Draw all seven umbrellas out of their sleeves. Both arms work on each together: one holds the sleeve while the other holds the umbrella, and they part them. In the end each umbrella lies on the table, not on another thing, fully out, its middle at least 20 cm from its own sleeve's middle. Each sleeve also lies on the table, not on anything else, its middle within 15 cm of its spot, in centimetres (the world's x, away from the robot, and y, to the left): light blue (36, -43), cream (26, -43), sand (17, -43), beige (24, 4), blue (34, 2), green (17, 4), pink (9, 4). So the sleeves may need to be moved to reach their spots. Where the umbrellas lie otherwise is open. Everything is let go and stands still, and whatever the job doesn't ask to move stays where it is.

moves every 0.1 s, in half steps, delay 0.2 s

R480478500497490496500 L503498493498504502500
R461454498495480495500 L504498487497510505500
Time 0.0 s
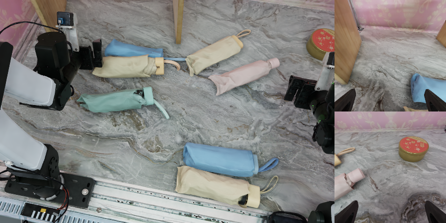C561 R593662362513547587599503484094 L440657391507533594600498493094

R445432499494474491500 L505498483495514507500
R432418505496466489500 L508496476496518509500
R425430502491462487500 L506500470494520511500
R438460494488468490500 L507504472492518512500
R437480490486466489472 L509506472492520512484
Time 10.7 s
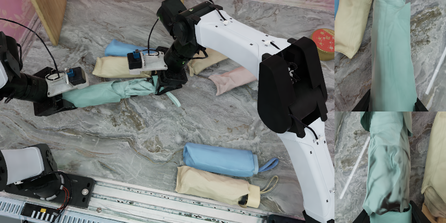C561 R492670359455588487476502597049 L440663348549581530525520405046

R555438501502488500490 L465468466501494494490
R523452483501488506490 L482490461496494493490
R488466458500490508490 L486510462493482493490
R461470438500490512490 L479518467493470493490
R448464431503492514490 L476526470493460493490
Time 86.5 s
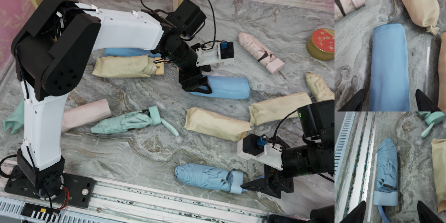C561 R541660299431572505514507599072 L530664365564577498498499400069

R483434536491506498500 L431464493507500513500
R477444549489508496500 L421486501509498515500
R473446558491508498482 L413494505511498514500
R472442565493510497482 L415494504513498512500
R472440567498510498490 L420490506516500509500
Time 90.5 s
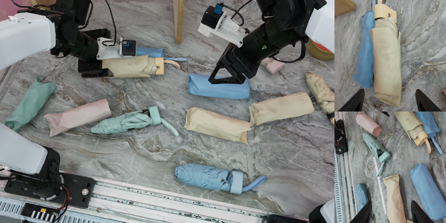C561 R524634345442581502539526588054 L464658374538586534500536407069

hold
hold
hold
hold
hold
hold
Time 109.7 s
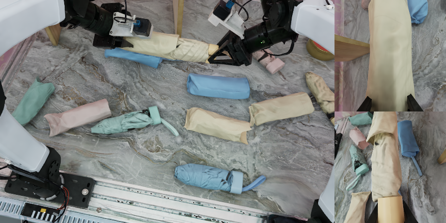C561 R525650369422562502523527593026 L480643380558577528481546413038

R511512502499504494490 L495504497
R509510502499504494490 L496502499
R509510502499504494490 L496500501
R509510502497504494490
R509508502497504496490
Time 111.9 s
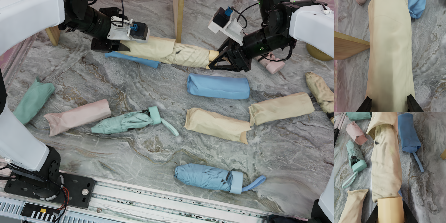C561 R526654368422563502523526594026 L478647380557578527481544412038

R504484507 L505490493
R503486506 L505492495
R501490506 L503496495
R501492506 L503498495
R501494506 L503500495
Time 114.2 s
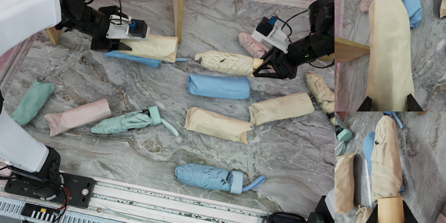C561 R556659365434574507537524590026 L479644378561575525483544412038

R444448493511482537490 L499500506
R435448492511482537490
R434448495511480537490
R434448495511482537490
R434448495511482537490
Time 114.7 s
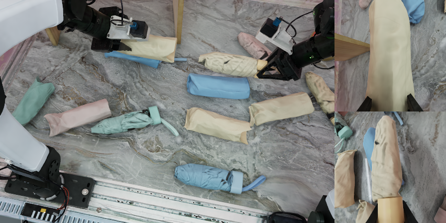C561 R558659364434575507537525590026 L479645379559576526483544412038

R438448498511484537490
R441448501511488537490
R450452504509492535490
R460458504506496531490
R470462504503498528490
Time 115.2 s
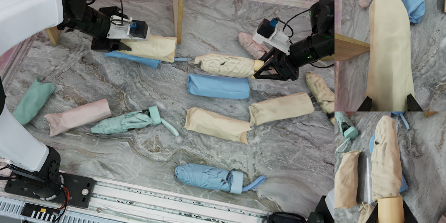C561 R555658363431573504531523592026 L479645379559576526483544412038

R474468503503500524490
R480474500502500520490
R484482499499500516490
R488486500500500512490
R492492500500500508490
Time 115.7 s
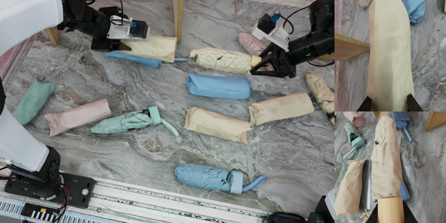C561 R552654364425566505527523593026 L479645379559576526483544412038

R496496499
hold
hold
hold
hold
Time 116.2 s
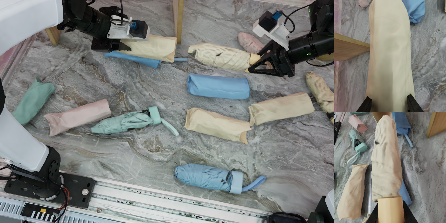C561 R550652364422562505526524593026 L479645379559576526483544412038

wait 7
R499514515498516498490 L480514494500498498490
R496526531497532496490 L463526489499496496490
R493536546499546496490 L448538482499494496490
R494526562505552493490 L444540476501496496490
R497514578512556489490 L449528477507498493490
R502508591516558489490 L451522481509500492490
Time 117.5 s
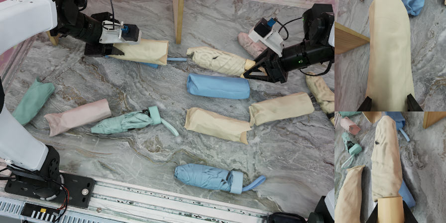C561 R549660364423563510538532587026 L472650379559576526488540409038

R502510593517554491490 L453522479509502492490
R505512597518548490490 L453526479509502492490
R505516597519538492490 L452528475509502492490
R505526597517530493490 L452528475509502492490
R506546582515522493490 L455528476509502492490
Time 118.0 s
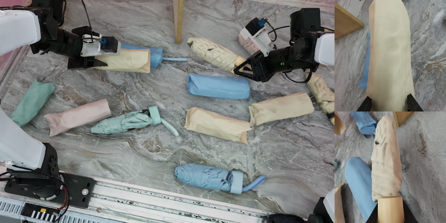C561 R546665373431567529561531573026 L460658376561574529494540409038

R508550572515518491490 L457528476509502492490
R510532561519512492490 L467538476507504493490
R509518555521510494490 L475548476503504493490
R510504551521508494490 L490552480501506496490
R511500545519508494490 L501550484502506498490
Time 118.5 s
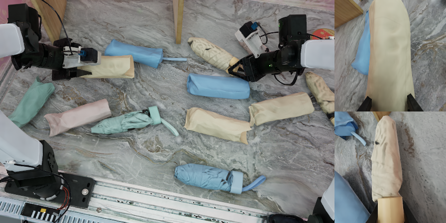C561 R545676380435568533567532566026 L449663373563570534500543410038

R512500538517506493490 L506532489504506499490
R511500537517506493490 L506520491
R513488536517506493538 L506512491
R516476538517506493538 L508510486
R520448539513506493531 L508506480498502498533
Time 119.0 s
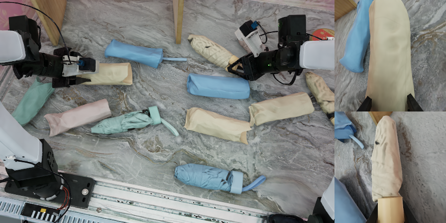C561 R545676381435567535568531567029 L447669373564569534499545411038

R523424534511506492500 L507502474495502497533
R526418528509506492500 L506496476496502499529
R522396516507504493500 L504462469
R516378511507500493500 L504432456
R499382504509494492500 L506396458
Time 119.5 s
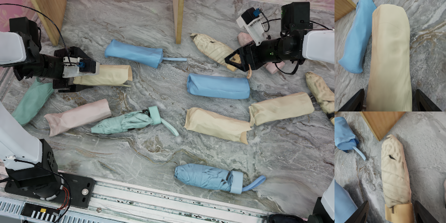C561 R545667386435566538568528568063 L448669372564569534499545411069

R482394493509488494500 L511380461498502502500
R474438483507486495500 L523390481496500509500
R465468478505482495500 L533410491491498514500
R464484481507482495500 L536434497487494519500
R458486486511480496468 L539454511487488527500
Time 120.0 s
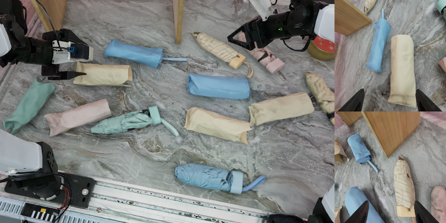C561 R542649388433564537564525573063 L449648370563568538497551414069

R456486492515480495468 L539462523488484535500
R450490494516478497483 L538488529493482538508
R446494494516476497500 L527516535495480538508
R446498496516476497500 L517548535495478536505
R446506496514476497500 L514552542499478535500
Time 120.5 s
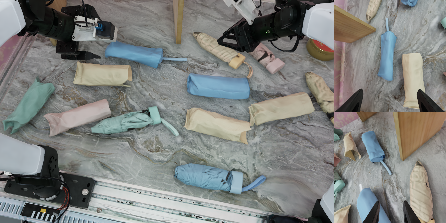C561 R532648383428563529553523582032 L461639374552578535488547413075

R446514496511476496500 L518542549507480533500
R446518496511474496500 L521534555510482533500
R450518496511476496500 L521528555514484530500
R458516496511480496500 L518524551513484526500
R467516496509484496500 L513518544512486522500
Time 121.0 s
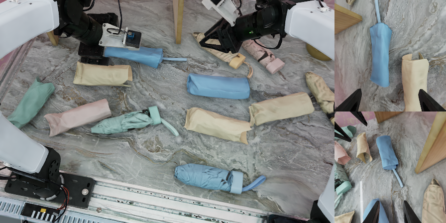C561 R520647381423561521538517591032 L468651378534588533484540410077

R480514502507490496500 L505504536511488516500
R485512505506492497500 L504500532513490514500
R487514505506492497500 L506498529511490512500
R485514505506492497500 L509502527511492512500
R484516501505492495500 L511504524508492511500
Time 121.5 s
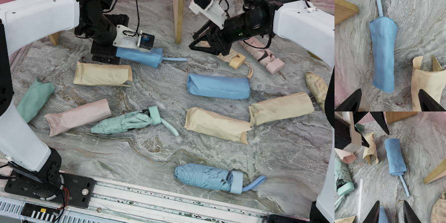C561 R513647379421559516530514595032 L470656383523590536482540410077

R486516501505492495500 L509502523508492511500
R486514503505494495500 L509500523508494511500
R489514504503494495500 L509500523510494510500
R493516505503496495500 L506498519510494508500
R497516505 L503494516507494507500
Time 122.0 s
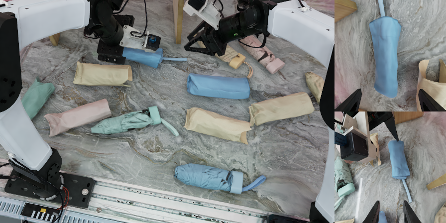C561 R510647378420559513525512596032 L473658386518591537481540410077

R501516504 L501492514507494505500
R501516506 L502490512507496503500
R501516506 L502492510507496503500
R501516506 L502492510507496503500
R501514506 L502492508507496503500
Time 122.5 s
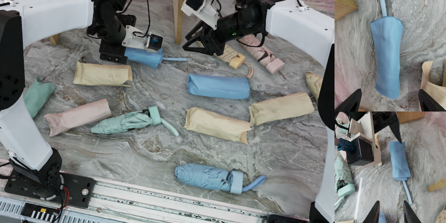C561 R509647378420559512523511597032 L473659387516591538481540410077

R501510506 L502494508
R503504506 L501494506
R503502504 L501496504
R503502504
hold
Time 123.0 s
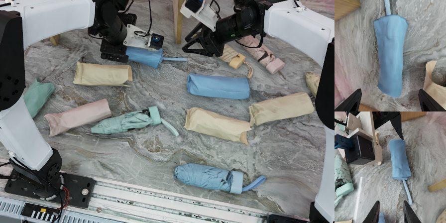C561 R509649378421560512523511597032 L473658388514590540482542411077

hold
hold
hold
hold
L505520507498500500490
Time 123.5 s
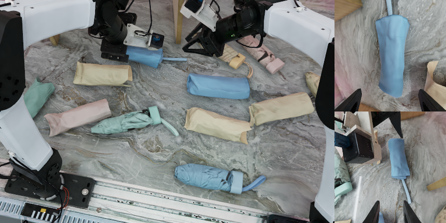C561 R509649379422561513523510597032 L473658388514590541483543411077

L511540514498500500490
L513558524498500500494
L512566528
L508566531
L506564531
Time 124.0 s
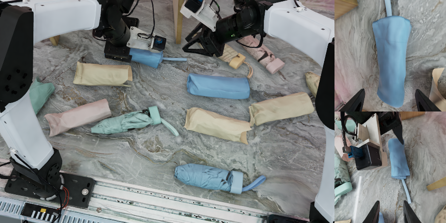C561 R509649379422561513523510597032 L475664390514591540482542411068

L502546522
L498526513
L497510505
L494508501
L493510497
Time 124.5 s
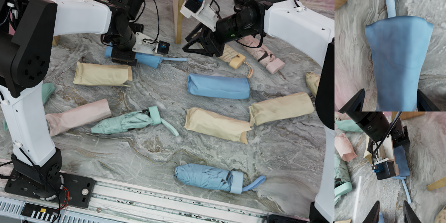C561 R509649379422561513523510597032 L477672395514590540482543411068

L493510495
L495510495
L495510493
L495510493498502500460
L495510495498502500460
